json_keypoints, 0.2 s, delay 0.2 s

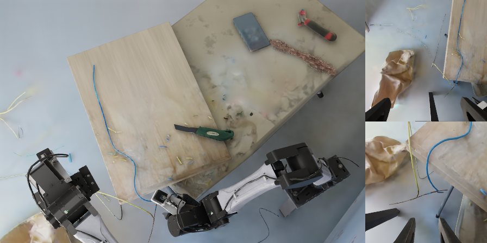R 154 144 34, 55 35 -76, 54 -84 0, 31. L 275 358 312, 48 1 -88, 1 -100 0, 92. Camera -113 252 1415, 33 -19 -92, -51 -86 0
{"right": {"points": [87.4, 102.4, 124.4, 140.0, 165.9, 33.5, 167.5, 122.8, 33.7]}, "left": {"points": [218.1, 356.9, 417.3, 275.9, 301.6, 311.7, 274.5, 413.6, 311.8]}}

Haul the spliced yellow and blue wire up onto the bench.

{"right": {"points": [99.5, 130.0, 96.8, 155.8, 193.4, 8.9, 180.9, 155.8, 9.5]}}
